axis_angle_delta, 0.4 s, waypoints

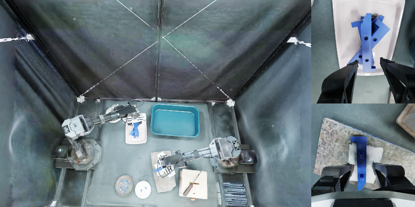R -72 -55 40, 0 2 -100, -87 -49 -1, 37. L 194 141 99, -1 0 -100, 16 -99 0, 35. Camera -219 19 1258, 45 -1 -89, 2 -100 2

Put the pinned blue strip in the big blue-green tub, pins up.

right position: 0.0 0.0 -0.1; gripper: 0.0
left position: 0.1 0.1 0.0; rotation: -0.98 -0.09 0.18 0.1; gripper: 3.4
